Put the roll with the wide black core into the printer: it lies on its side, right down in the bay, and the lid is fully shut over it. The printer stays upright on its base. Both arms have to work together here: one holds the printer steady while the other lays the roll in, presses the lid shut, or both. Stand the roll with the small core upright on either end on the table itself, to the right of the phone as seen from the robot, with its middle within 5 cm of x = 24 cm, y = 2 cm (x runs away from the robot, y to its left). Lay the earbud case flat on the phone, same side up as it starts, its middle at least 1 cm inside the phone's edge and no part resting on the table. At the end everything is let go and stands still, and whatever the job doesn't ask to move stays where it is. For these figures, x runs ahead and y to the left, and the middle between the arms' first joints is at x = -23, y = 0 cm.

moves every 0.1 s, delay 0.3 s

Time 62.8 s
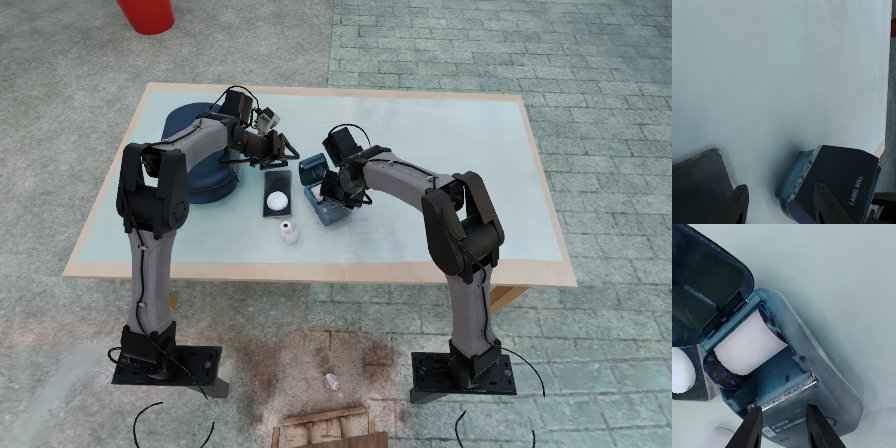C560 R503698380475591532595530489032 L478694410574565519567428485042

R498480500525479492540 L511501499501504495490
R499481502525480493522 L511502498501504495490
R494474505526480495512 L508503499500503496490
R490468507526481497500 L506504499500502497490
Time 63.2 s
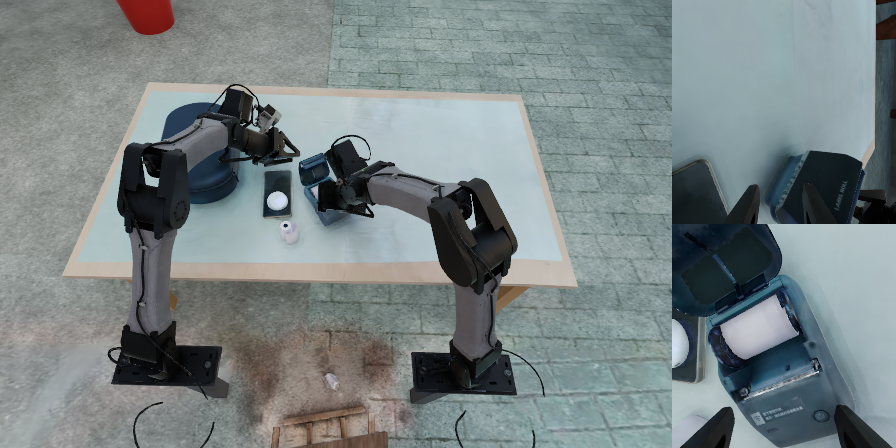C560 R505701376475588540597522512080 L479692411576562520565426484027

R489467507523484498500 L504503498500501499490
R489466508523484499500 L503501498500501499492
R489465508524484499500 L502501498500501500494
R489465508523485500500 L502502497499501500495
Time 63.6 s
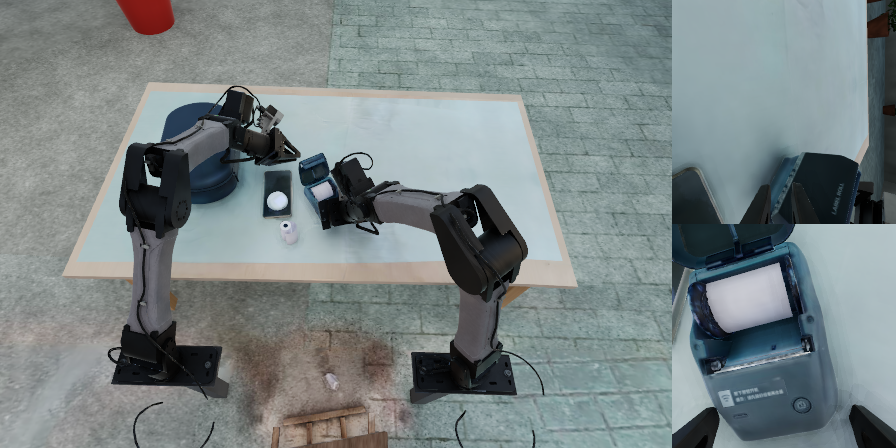C560 R508704373475584548594509533092 L480693411579559519561423482010

R487463511520489502500 L501503497
R484460513517493505500 L501503498
R484460514514496506500 L500503498
R485461512513498507500 L499503498
